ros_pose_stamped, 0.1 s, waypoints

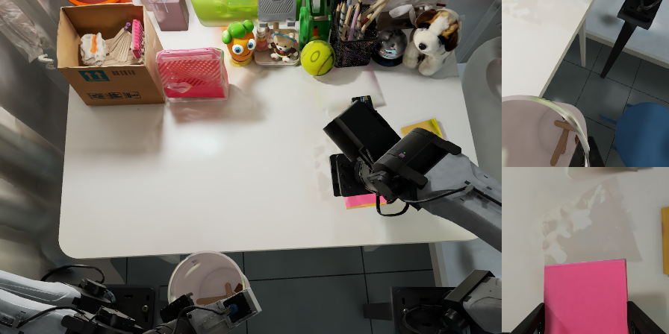R 226 -148 91, 28 2 -96, 12 -99 2, 70. L -11 66 129, 30 -55 -78, -88 -47 0, 4. Camera -2 -1 851, 30 5 -95, 1 -100 -5
right_pose: {position: {x: 0.2260, y: -0.1482, z: 0.0908}, orientation: {x: -0.988, y: -0.062, z: -0.142, w: 0.001}}
right_gripper: {position: 0.0704}
left_pose: {position: {x: -0.0109, y: 0.0660, z: 0.1293}, orientation: {x: 0.809, y: -0.485, z: 0.285, w: 0.171}}
left_gripper: {position: 0.0044}

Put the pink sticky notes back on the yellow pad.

right_pose: {position: {x: 0.2460, y: -0.1740, z: 0.0802}, orientation: {x: -0.981, y: -0.097, z: -0.166, w: 0.012}}
right_gripper: {position: 0.0649}
left_pose: {position: {x: 0.0244, y: 0.0768, z: 0.1491}, orientation: {x: 0.804, y: -0.501, z: 0.295, w: 0.122}}
left_gripper: {position: 0.0000}
